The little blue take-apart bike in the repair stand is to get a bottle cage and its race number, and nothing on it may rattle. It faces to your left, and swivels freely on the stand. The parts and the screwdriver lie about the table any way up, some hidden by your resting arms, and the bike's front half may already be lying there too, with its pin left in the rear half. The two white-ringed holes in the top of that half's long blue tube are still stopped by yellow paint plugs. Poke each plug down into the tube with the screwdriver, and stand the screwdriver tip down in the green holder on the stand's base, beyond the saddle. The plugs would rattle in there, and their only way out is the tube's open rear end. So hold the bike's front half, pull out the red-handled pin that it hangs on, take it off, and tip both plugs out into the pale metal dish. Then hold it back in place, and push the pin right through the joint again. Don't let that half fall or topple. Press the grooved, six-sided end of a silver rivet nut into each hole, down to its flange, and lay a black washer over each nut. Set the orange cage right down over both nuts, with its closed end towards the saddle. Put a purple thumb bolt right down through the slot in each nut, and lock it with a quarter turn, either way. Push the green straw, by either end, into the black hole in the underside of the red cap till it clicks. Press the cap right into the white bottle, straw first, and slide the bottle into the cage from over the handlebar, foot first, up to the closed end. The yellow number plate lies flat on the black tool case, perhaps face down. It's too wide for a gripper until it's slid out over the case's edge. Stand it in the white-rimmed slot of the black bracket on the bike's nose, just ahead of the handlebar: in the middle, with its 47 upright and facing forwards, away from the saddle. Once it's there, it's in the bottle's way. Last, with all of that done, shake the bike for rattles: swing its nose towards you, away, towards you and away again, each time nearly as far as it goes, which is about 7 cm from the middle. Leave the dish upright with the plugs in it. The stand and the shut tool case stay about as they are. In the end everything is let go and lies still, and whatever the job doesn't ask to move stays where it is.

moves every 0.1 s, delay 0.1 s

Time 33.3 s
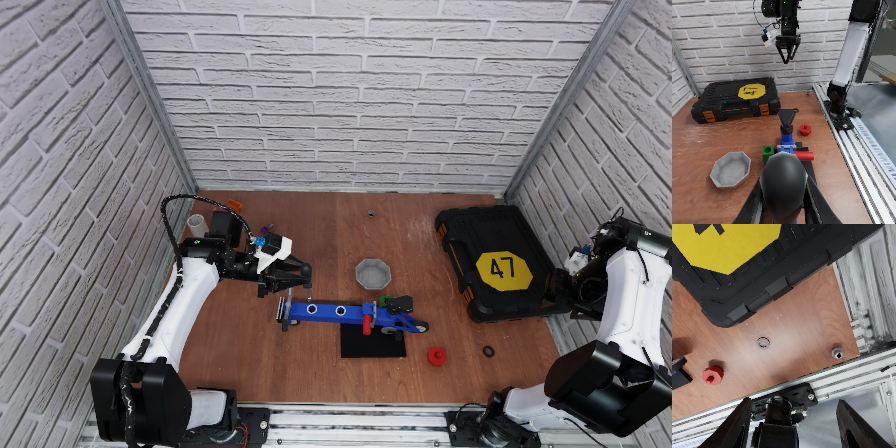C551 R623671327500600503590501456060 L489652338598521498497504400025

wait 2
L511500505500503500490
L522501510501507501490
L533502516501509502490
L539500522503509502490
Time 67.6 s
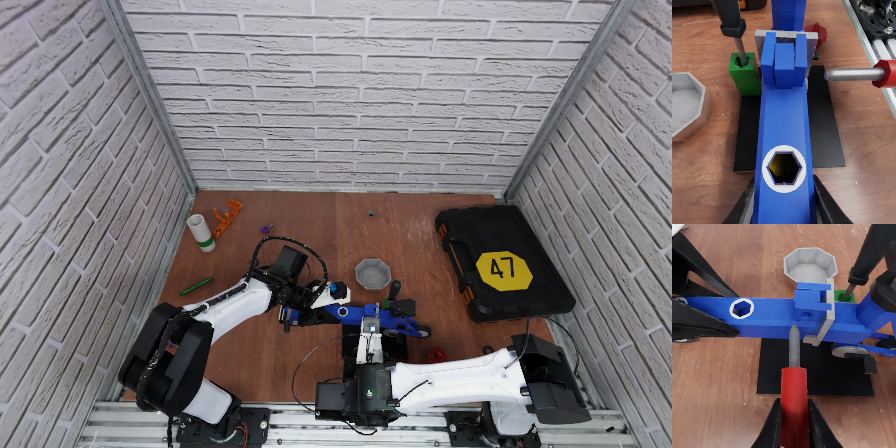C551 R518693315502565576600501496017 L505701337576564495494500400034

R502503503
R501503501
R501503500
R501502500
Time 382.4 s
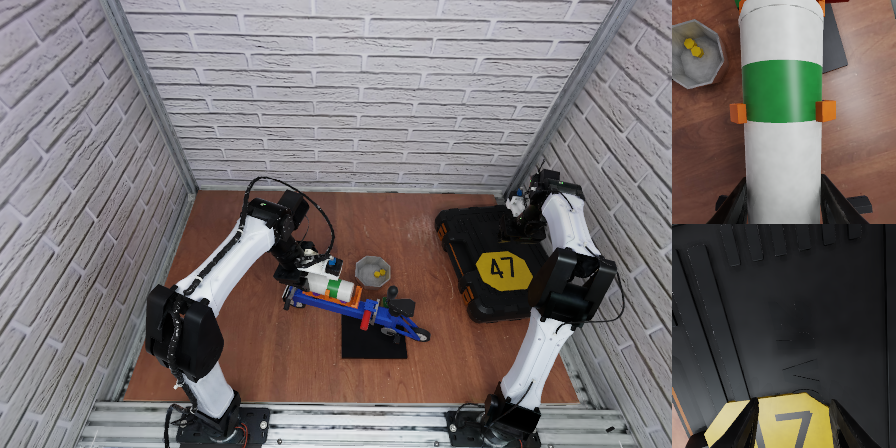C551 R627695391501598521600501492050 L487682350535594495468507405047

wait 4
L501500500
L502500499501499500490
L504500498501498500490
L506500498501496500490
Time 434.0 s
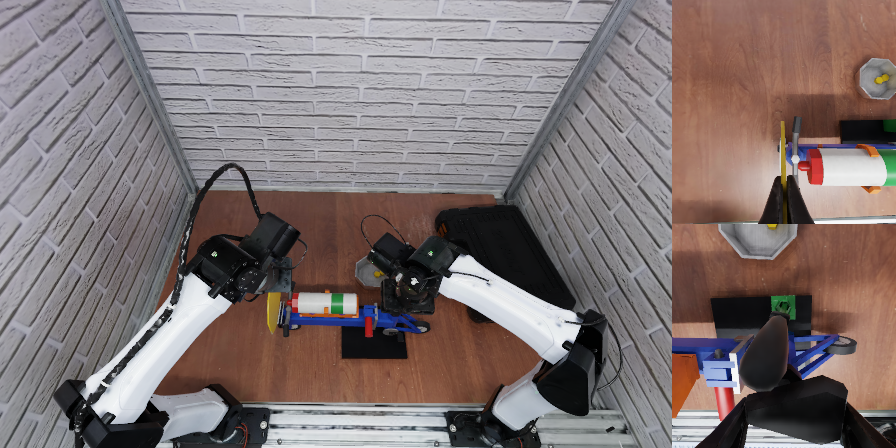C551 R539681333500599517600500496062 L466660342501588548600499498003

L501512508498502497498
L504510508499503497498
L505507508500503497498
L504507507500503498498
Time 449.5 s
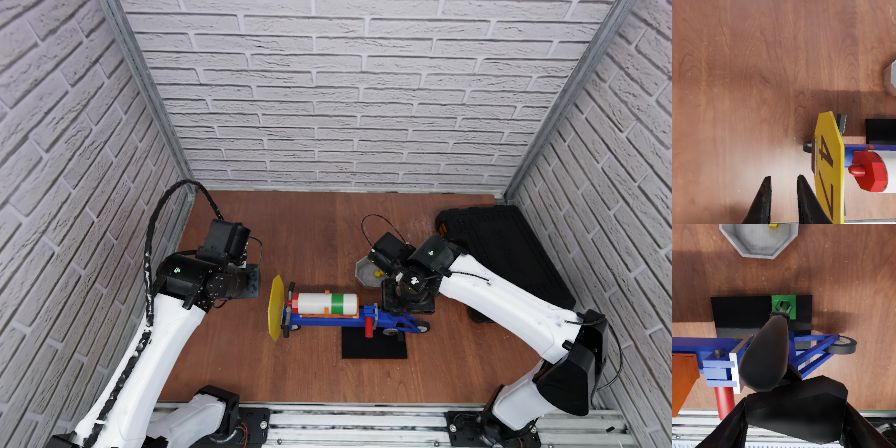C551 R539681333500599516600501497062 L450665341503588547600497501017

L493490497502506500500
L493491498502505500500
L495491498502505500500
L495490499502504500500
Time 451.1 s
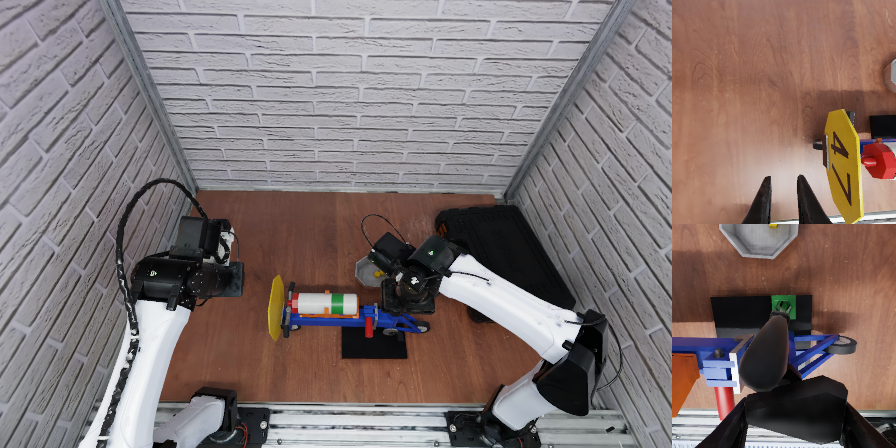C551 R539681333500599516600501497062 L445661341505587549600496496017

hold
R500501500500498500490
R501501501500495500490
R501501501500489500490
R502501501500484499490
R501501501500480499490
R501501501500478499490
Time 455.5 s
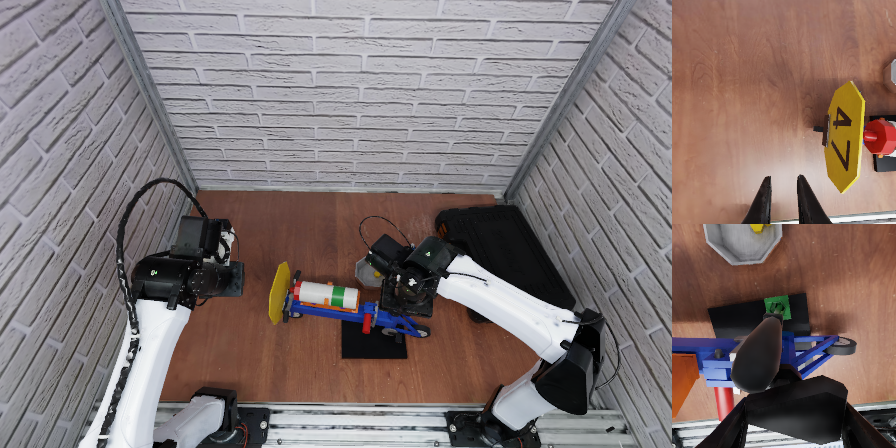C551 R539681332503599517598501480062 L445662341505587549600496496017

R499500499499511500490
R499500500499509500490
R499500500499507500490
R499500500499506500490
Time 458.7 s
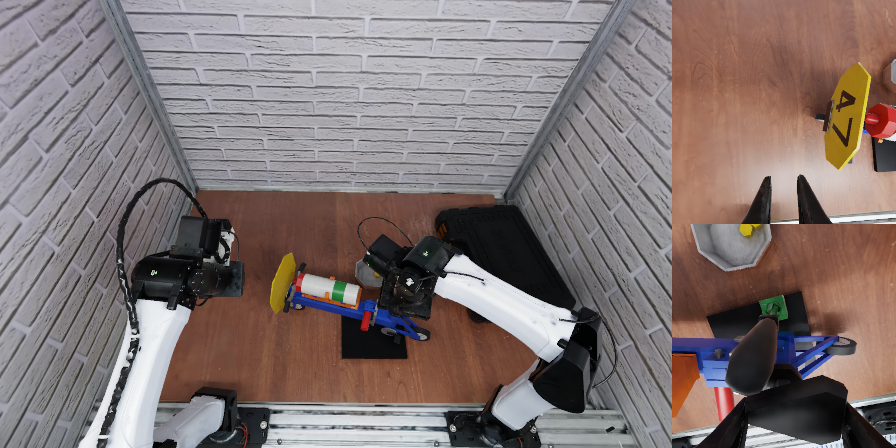C551 R539681332503598517597501475062 L445662341505587549600496496017

R500501501499477500490
R500501502499475500490
R500501502499475500490
R500500502499475500490
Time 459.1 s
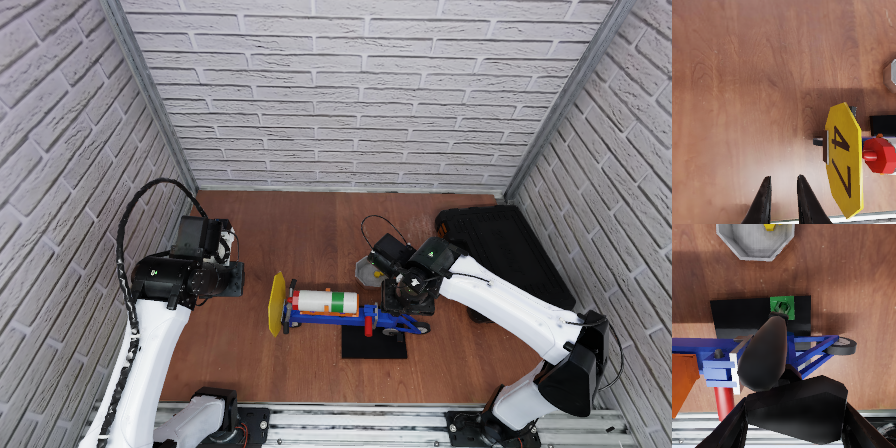C551 R539681333499598517600501500062 L445662341505587549600496496017

R499501501499478500490
R499501501499480500490
R499501501499485500490
R499500501499488500490
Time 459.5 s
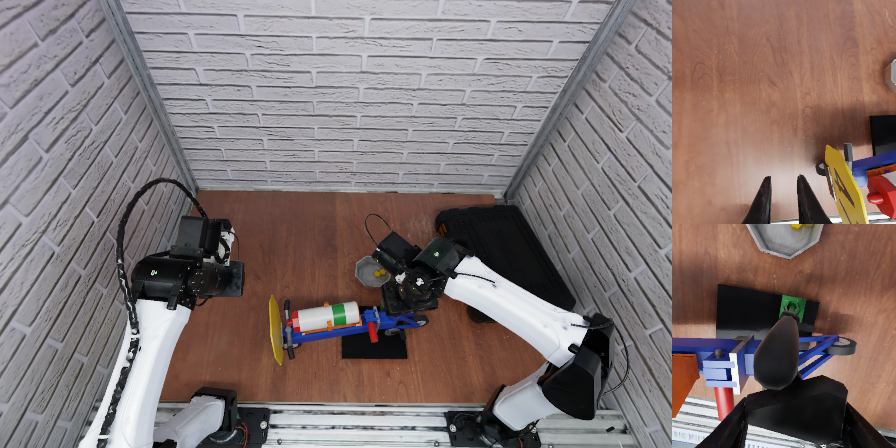C551 R539681333496598517598501520062 L445662341505587549600496496017

R499500500499493500490
R499500500499496500490
hold
hold
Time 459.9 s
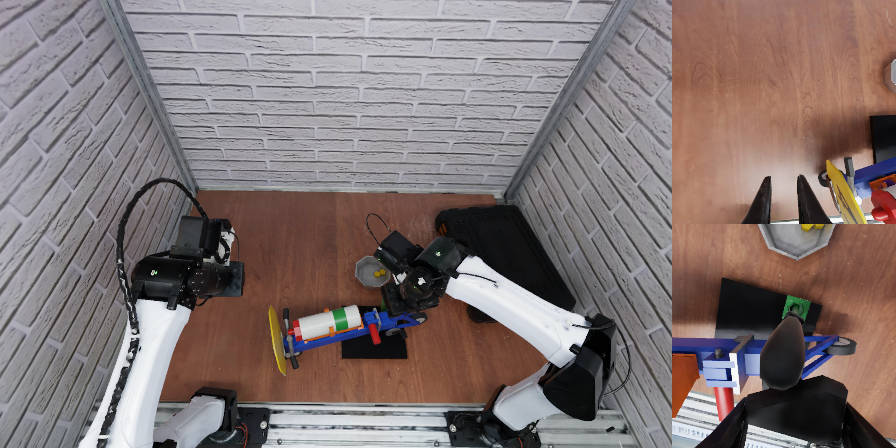C551 R540681333495598517597501525062 L445662341505587549600496496017

hold
hold
hold
hold
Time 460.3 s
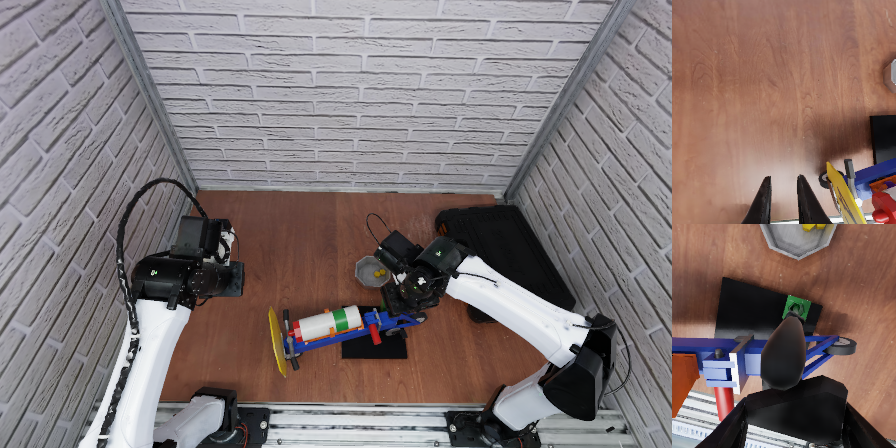C551 R540681333495598516597501526062 L445662341505587549600496496017

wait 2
R499500500499502500490
R499500499499503500490
R499500499499508500490
R499500498499512500490
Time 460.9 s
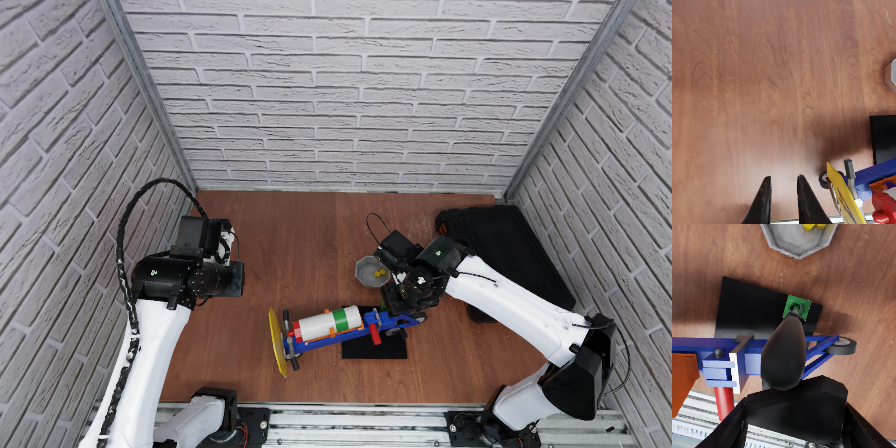C551 R540681333495599516597501525062 L445662341505587549600496496017

R499500498500517500490
R499500499500522500490
R499500499501525500490
R499500498501527500490
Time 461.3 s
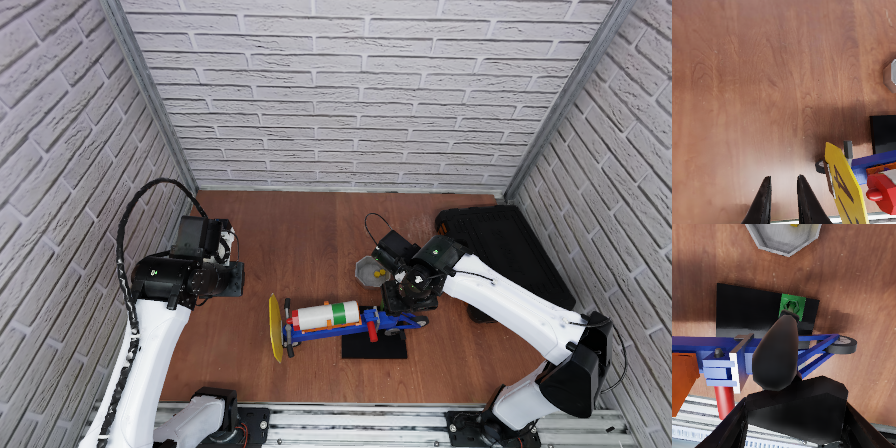C551 R539681333497599515599501512062 L445662341505587549600496496017

R499500499501527500490
R499500499501526500490
R499500499501524500490
R499500499501521500490
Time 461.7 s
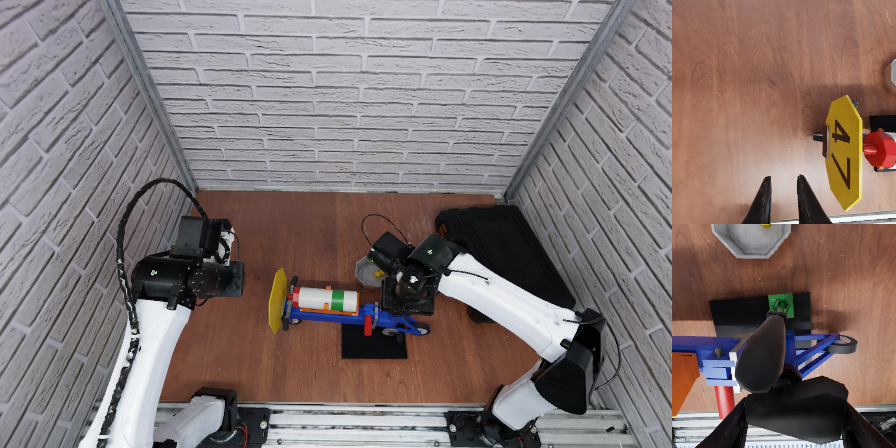C551 R539681333501599515599501485062 L445662341505587549600496496017

R499500499501517499490
R499500500501513499490
R499500500501509499490
R499500499501505499490
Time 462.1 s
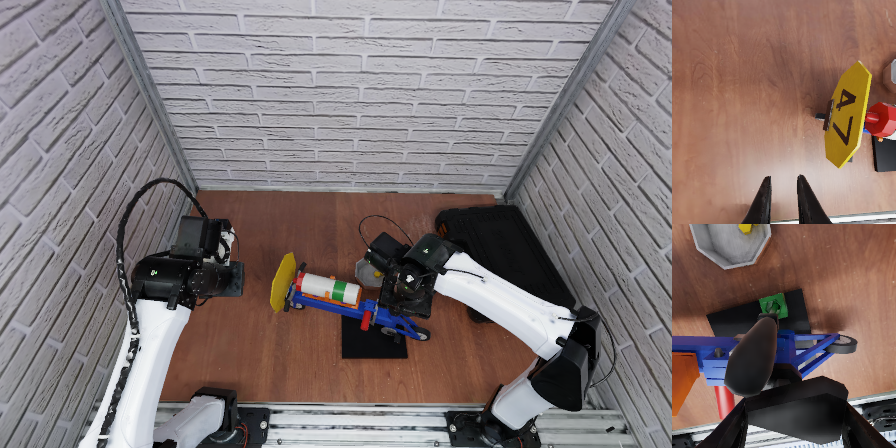C551 R539681333503599515596501473062 L445662341505587549600496496017

R499500500501503499490
hold
hold
hold
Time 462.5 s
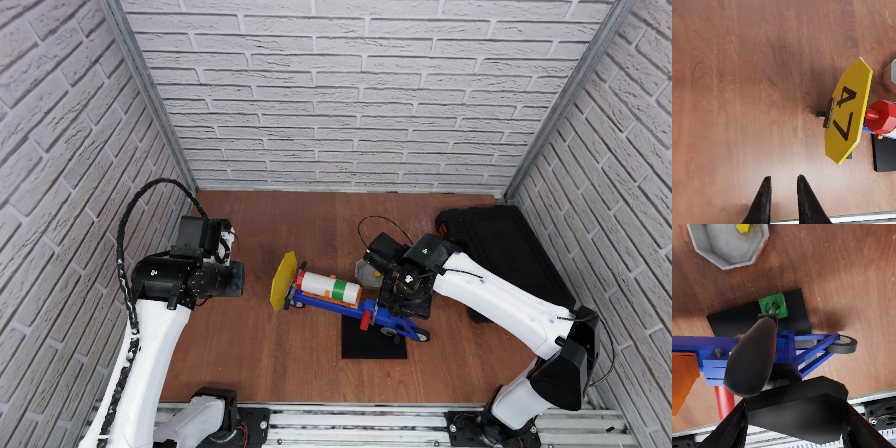C551 R539681332503599514596501471062 L445662341505587549600496496017

hold
hold
hold
R501501502
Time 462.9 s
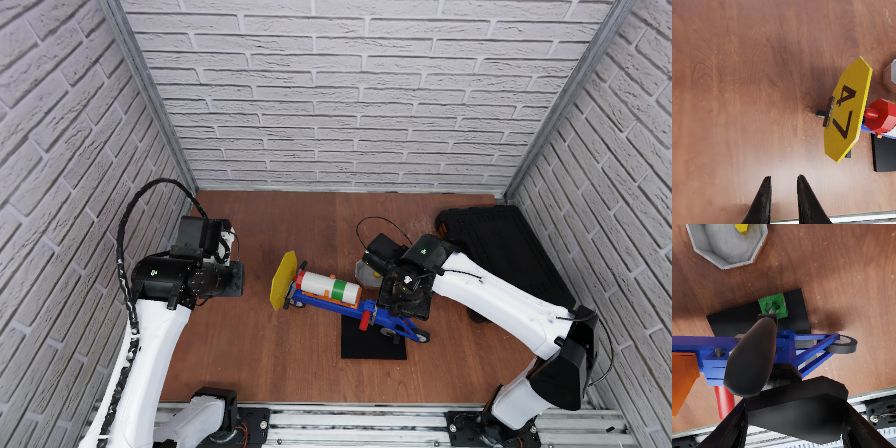C551 R538681332504599514596501470062 L445662341505587549600496496017

R501501502
R501501502501500500519
R501501502501500500519
R501500502502500500517
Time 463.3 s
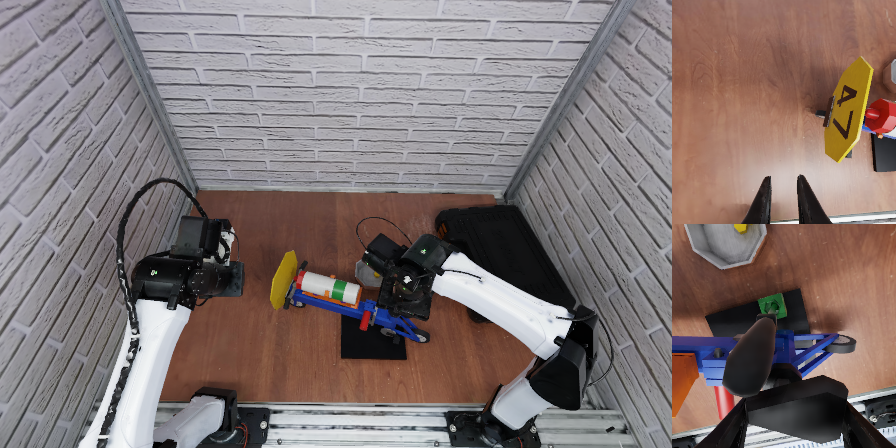C551 R539682332505599514595499470071 L445662341505587549600496496017

R499496499501500503500
R498494499501500504500
R498494498501500504500
R498484496501500504500
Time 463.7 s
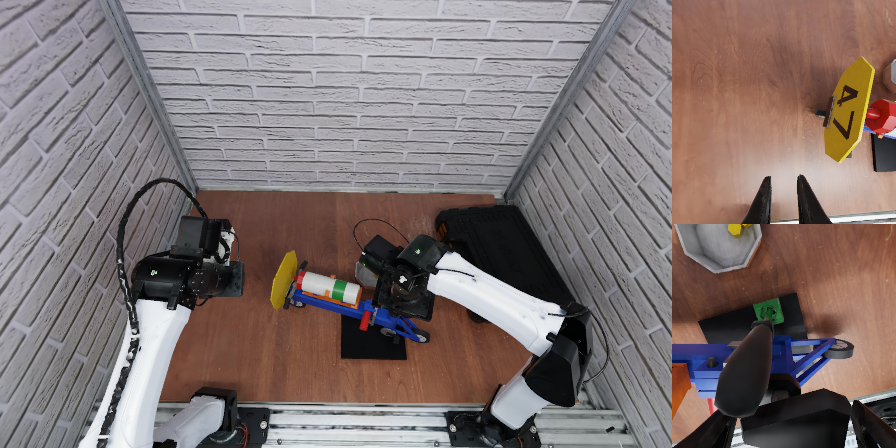C551 R539683333507599515595497470080 L445662341505587549600496496017

R498476494501500503500
R503467494502500504500
R507462493503500505500
R520461492506499508500
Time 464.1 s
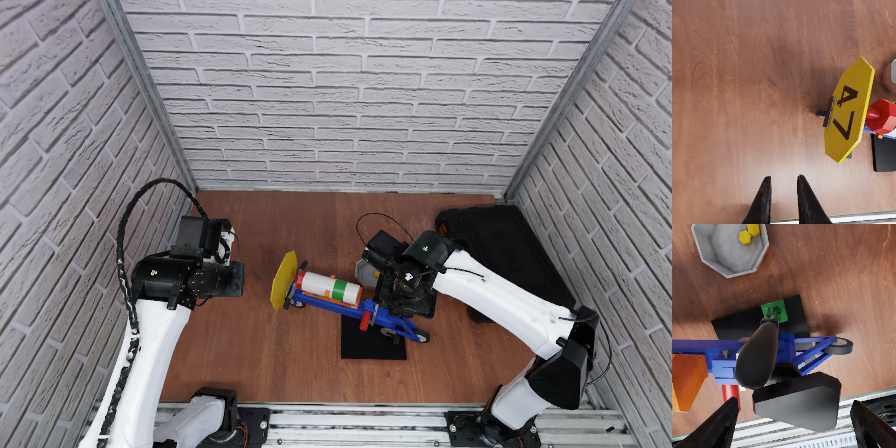C551 R539676333503598518595502470080 L445662341505587549600496496017

R529460492509499510500
R535460493511499511500
R536464494511498511500
R523480497506497506500
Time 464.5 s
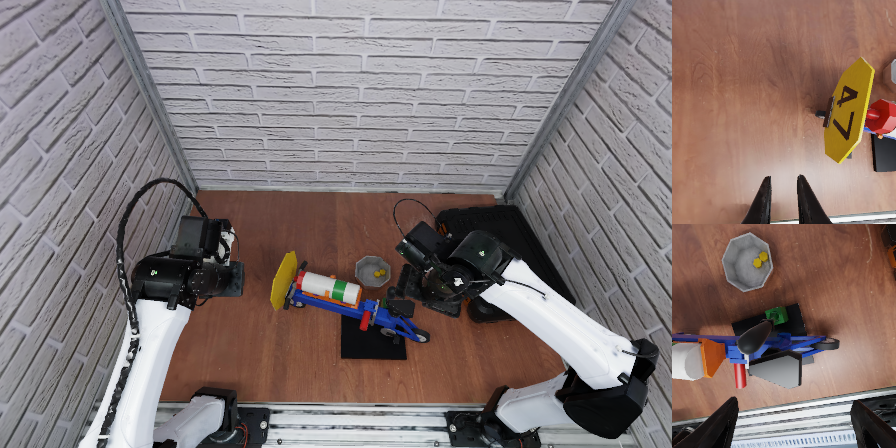C551 R549661330491595531593519469080 L445662341505587549600496496017

R509494499502496502500
R498503500498495499500
R496506501497496499500
R495505501498497499500
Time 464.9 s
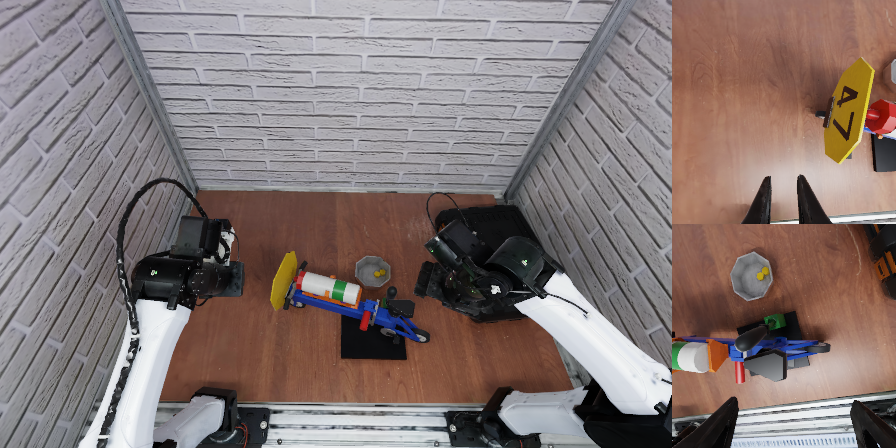C551 R552659330489593534593522471080 L445662341505587549600496496017

R496504501498497500500
R497503501
R498502501
hold
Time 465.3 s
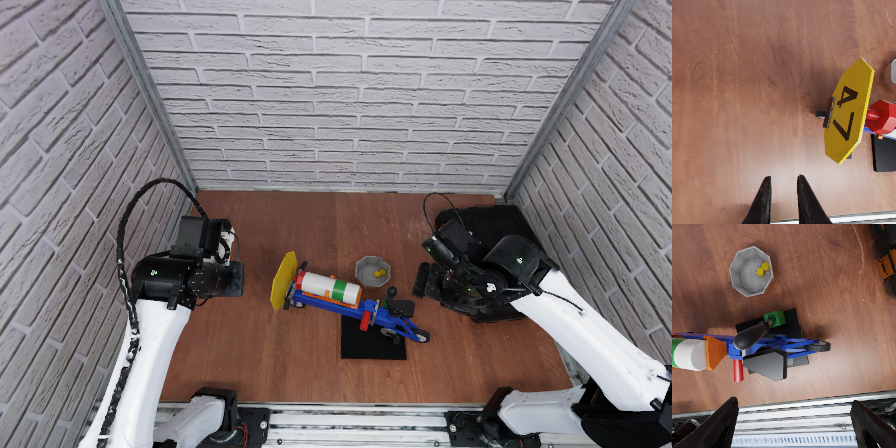C551 R552660330488594532594521472080 L445662341505587549600496496017

hold
hold
hold
hold
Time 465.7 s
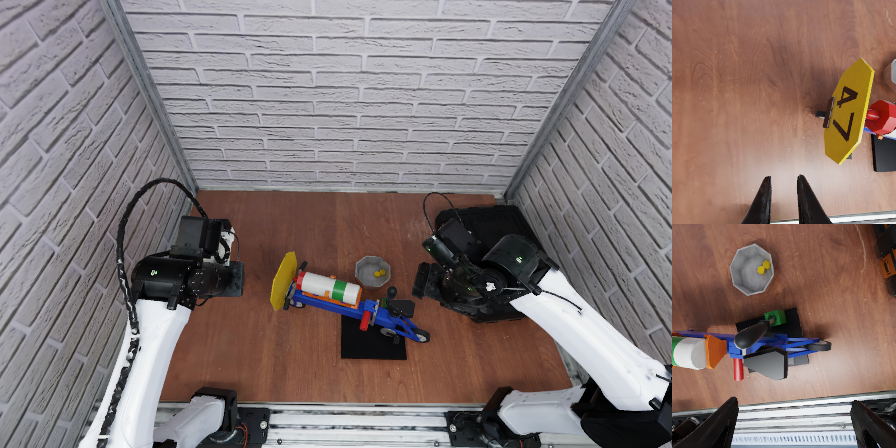C551 R552660330488594532594521473080 L445662341505587549600496496017

hold
hold
hold
hold
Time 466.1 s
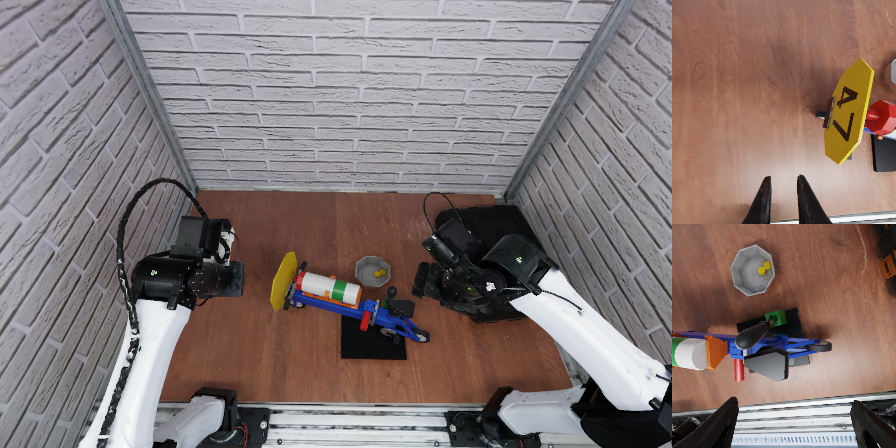C551 R551660330488594532594522473080 L445662341505587549600496496017

hold
hold
hold
hold
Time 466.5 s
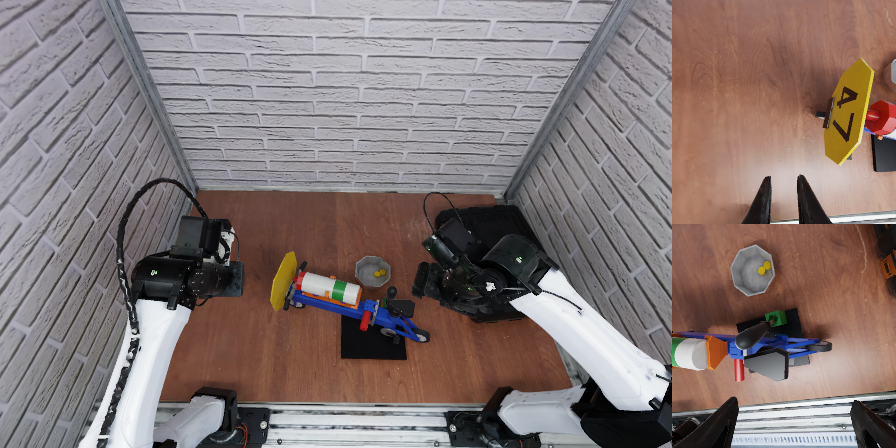C551 R551660330488594532594522473080 L445662341505587549600496496017

hold
hold
hold
hold
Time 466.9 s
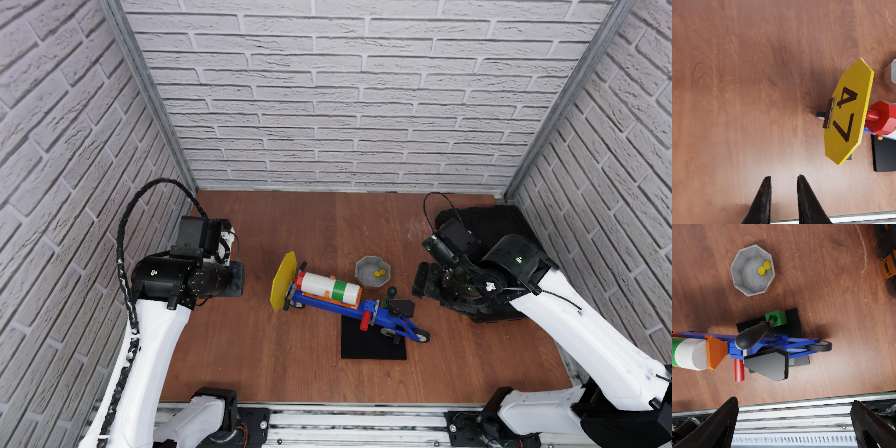C551 R551660330488594532594522473080 L445662341505587549600496496017

hold
hold
hold
hold
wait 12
done
